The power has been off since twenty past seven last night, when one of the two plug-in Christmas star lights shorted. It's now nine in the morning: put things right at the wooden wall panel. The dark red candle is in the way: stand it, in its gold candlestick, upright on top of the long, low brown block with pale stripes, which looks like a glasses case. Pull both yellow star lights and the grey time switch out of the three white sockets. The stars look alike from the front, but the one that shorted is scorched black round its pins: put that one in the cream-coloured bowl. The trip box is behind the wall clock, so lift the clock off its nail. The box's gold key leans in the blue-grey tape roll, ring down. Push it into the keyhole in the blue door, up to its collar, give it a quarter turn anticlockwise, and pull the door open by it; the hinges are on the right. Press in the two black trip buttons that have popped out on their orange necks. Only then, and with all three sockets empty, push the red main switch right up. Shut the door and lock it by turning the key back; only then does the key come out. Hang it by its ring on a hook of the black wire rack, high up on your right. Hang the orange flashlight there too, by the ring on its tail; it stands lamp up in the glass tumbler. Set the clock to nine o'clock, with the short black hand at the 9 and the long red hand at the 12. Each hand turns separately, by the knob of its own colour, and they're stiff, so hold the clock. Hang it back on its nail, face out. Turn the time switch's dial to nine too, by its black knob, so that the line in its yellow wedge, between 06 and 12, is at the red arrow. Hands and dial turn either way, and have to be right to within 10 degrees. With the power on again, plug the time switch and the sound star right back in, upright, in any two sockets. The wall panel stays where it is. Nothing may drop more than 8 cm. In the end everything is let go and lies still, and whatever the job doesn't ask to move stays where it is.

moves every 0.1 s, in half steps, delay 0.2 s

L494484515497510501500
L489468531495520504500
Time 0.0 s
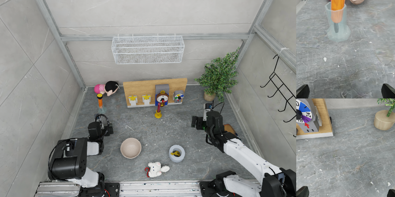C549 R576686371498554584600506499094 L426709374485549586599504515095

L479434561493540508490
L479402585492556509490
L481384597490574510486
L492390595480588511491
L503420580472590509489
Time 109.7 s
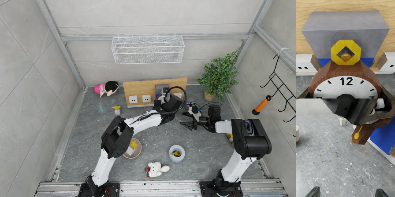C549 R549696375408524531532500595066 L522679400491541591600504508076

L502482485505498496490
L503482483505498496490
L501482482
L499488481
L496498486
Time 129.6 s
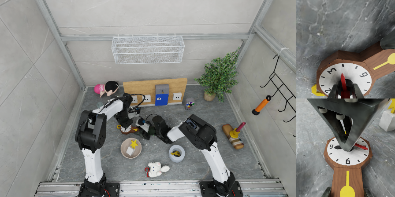C549 R478717366409536522523500597036 L464713371500600501558501418021

L499500502500514500500
L499500502500510500515
L500500500500508500515
L501500503500504500510
L502500501
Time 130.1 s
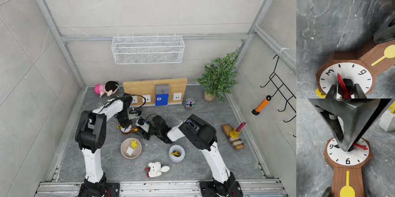C549 R478717366409536522523500597036 L464713371499600501550501413035

hold
hold
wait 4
L502494501501482498500
L503488499499464497500
L503482499499448497500
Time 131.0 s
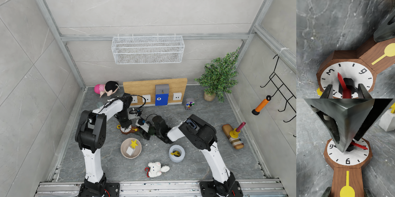C549 R478717366409536522523500597036 L464713371499600501549502413035

L504478500499440497500
L503484499501454498500
L502490497501468498500
L503494495499482497500
L502496497501490498500
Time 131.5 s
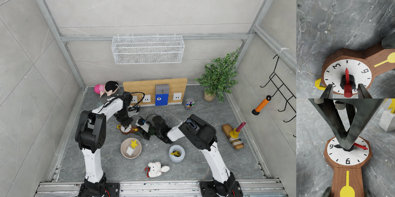C549 R478717366409536522523500597036 L464711372498600501570502429035

L502494497501494498500
L504494498
L502496497
L502498497
hold
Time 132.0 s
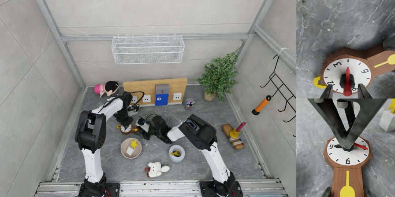C549 R478717366409536522523500597036 L464710372499600501573502432035

L499504497
L499504497
L499504497
L499504497
L499504497
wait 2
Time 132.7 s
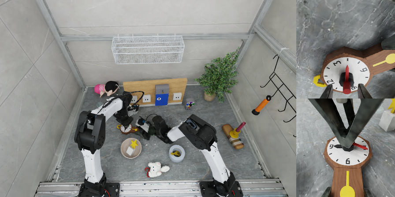C549 R478717366409536522523500597036 L464710372499600501573502432035

L500502500500500500494
L500502500500500500494
L500500500500500500488
L501500503500500500488
L501500503500500500488
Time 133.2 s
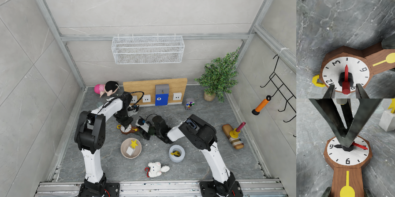C549 R478717366409536522523500597036 L464710371499600501573501432025

L501500503500500500490
L501500503500500500491
L501500503500500500494
L501500503500500500494
L501500503500500500495
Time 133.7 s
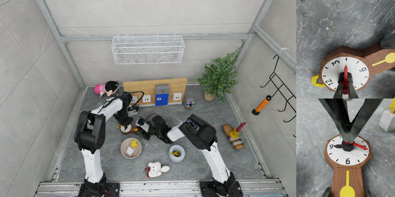C549 R478717366409536522523500597036 L464710371499600501574501432010

L501500503500500500495
L501500503500482500504
L501500503500466500500
L499500502500434500500
L499500502501410498500
L498500503501380498500
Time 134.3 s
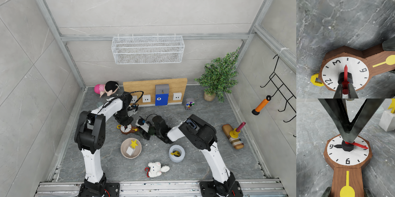C549 R478717366409536522523500597036 L464710371499600501581501442010

L499500502501360498500
L501500503499346497500
L501500503499338497500
L498500503499334497500
L499500502499332497500
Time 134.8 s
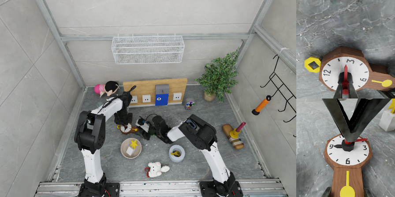C549 R478717366409536522523500597036 L463710372499600500599501517010

L500500504501344498500
L501500503501356498500
L501500503501380498500
L501500503501402498500
L501500503501436498500
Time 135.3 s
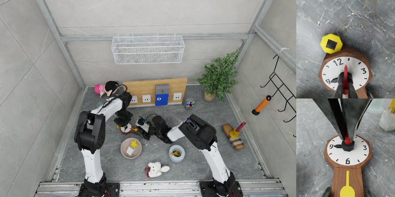C549 R478717366409536522523500597036 L462710371499600499548501588010

L501500503500462500500
L501500503500478500500
L500500504502488501500
L501500503502492501526
L501500503500496500526
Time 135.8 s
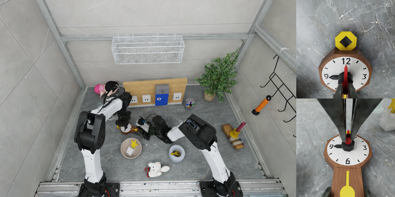C549 R478717366409536522524501597036 L462710371499600499524501597010

L501500503500498500516
hold
hold
L498502496
L498502496
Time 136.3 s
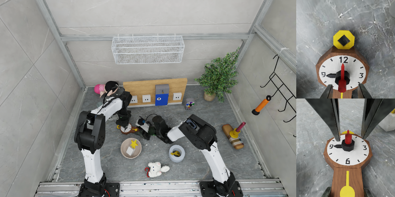C549 R478717366409536522523500597036 L462709371500600500521500598035

L499502497
L499502497
L499502497
L498502496
L498504496
L499502497
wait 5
R500500500500500500521
R500500500500500500521
R498492503503500502515
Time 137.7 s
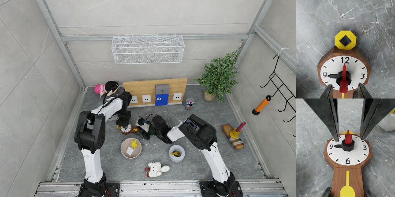C549 R478719366410538521523501597042 L462710371499600499521501598035

R499492509
R499492509
R499492509
R513474505 L499488497
R527458502 L498476496
R544438495 L497464494
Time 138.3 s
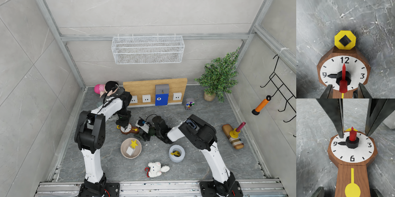C549 R478719365409538519521501598056 L462710371499600499521501598035

R551416495501502505500 L496458491
R562408505495502513495 L497440494
R565400512492502523495 L499422497
R581398516480502535488 L511426497507510500500
R597398516469502542491 L519444488507520500500
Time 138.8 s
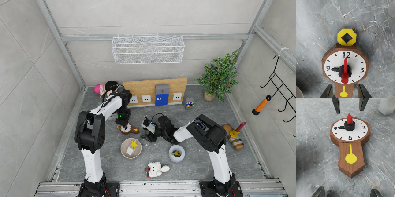C549 R492716363413545520527509596052 L462703372499600498521502598035

R601396517466502547487 L537468475508538498500
R596392514467500550491 L551478476513552498500
R571392509478496547491 L563482474518566497500
R551396504485492542500 L570488474522576494500
R520404502502490533500 L574488476525580493500
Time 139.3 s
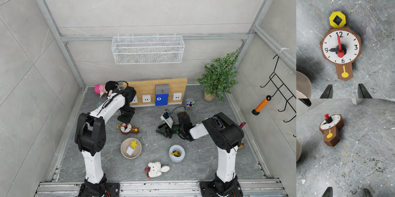C549 R517713366409537519535545582033 L471698369500600502544499590035

R499412502513488526500 L576488479527582493500
R489420503520488521500 L577486478530582492500
R487424506524490518500 L578486476530582492500
R488426509525492517500 L578484473530582492500
R489428512528492516500 L578482473531582490500
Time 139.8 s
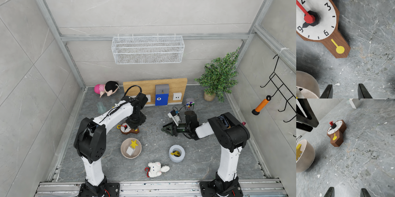C549 R520710365406532514531556577031 L486699361505599510583490555035

R491436511527494513500 L575482469533582491500
R494454510520496509500 L574482464534582489500
R497472510513498505500 L576480460534582489500
R498486508508500502500 L574478459535582488500
R499494509 L573478457536582489500
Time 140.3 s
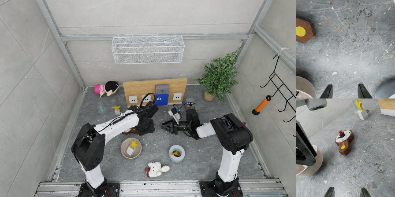C549 R519702366404524514524550583031 L500699351515597518599484504035

R499496509 L573478454537582487500
R500498507 L570476450537582487500
R500500504 L570474450538582485500
R501504503 L568472447539582483500
R500504500 L565472443539582483500
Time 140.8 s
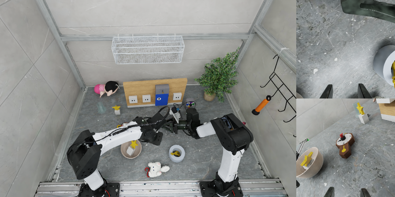C549 R519700366404523514524549584031 L512699339527594521586486452035

L563472439539580483500
L563470439539578481500
L555470448534566480500
L548470461530554480500
L536470481523536481500
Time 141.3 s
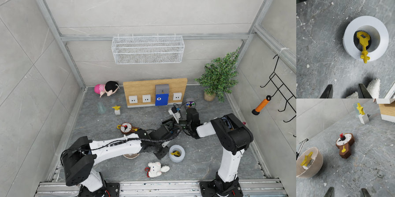C549 R519700367404523514524548584031 L521698325540589521552497414035

L526472494514520483500
L518474501509510484500
L515476502507506483500
L515476502506504485500
L515476502504504484500
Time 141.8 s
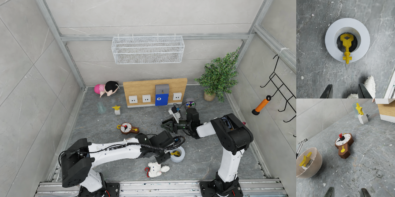C549 R519700367404523515525548584031 L524698322544587521539502408035

L515478502503502486500
L512486500502502489500
L507496500
hold
hold
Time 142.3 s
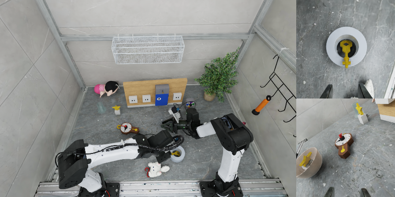C549 R519700367404523515525548584031 L526695323550584523538502408035

hold
hold
L497502501
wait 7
L505520503
L514536508499498502500
L525554512
L533562514
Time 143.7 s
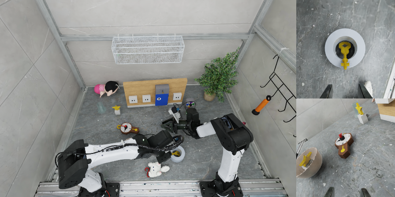C549 R519700367404523515525548584031 L526696322550583522538502407035

L537560516
L538550517
L530530515503496495500
L521516512503496495500
L514506508
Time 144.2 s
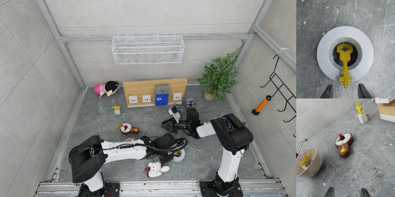C549 R519701367404524515525548584031 L531707324548585521538502407035

L510506506
L507508504
L504510505
L503510502
L502506501
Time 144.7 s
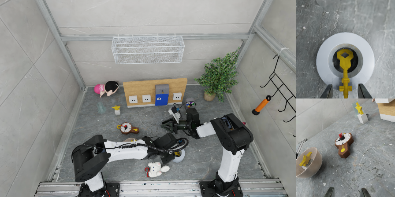C549 R519701367404524515525548584031 L533707325550584522538501408035

hold
hold
hold
hold
L498500499499502502494
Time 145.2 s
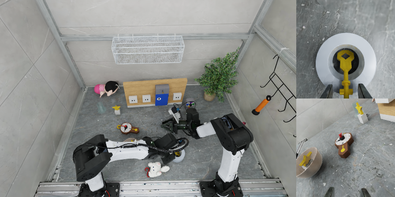C549 R519701367404524515525548584031 L533707325550584523539501408035

L498502499499500502494
L500500500500500500488
L500500500500500500488
L500500500500500500488
L500500500500500500489
L500500500500500500491
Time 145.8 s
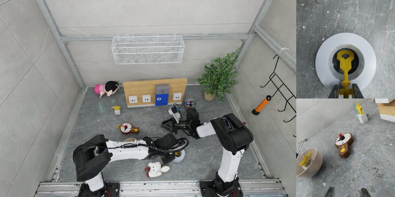C549 R519701367404524515525548584031 L533708325550584523539501408016

L500500500500500500492
L500500500500500500495
L500500500500500500504
hold
hold
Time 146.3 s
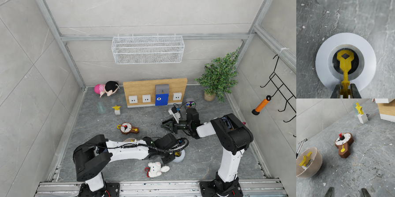C549 R519701367404524515525548584031 L533708325550584523539501408016

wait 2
R516494479495500501500 L493486496
R531488458489500503500 L485472494
R556472422478500506500 L478458490
R574454399473500510500 L472442489
R574444390464500514500 L476420489
R565444390457498515500 L483404493
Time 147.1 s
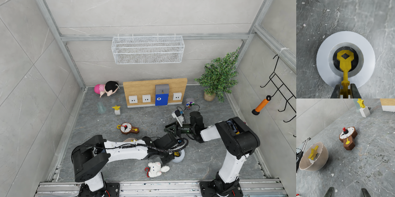C549 R527699356404524515526556579031 L531705324549584522539501408016

R530448423450496515500 L486398497505504496500
R503454451444494514500 L484400500508506491500
R479464481442496513500 L467430504514514483500
R469462498443498511500 L456454512524520474500
R471462506465498510500 L441474519535530463500
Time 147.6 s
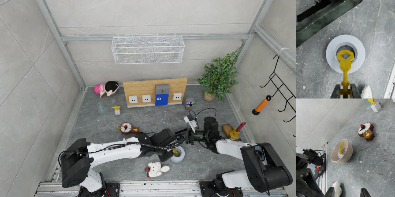C549 R534689343402519511522576561031 L528691323552582524538503407016

R482468511480500507500 L438476527545540450500
R492480509493500505500 L456462537554548439500
R494482510 L478446543561554429500
R494482510 L500436548568560426500
R494482510 L511430550572564426500
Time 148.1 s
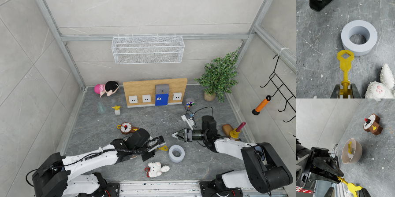C549 R531686342402518508519586547031 L510695329571564528527512404016

R493486508 L523426552575566425500
R495492504 L526426552578566425500
L525422537574560432500
L517418523571552437500
L515410506562540452500
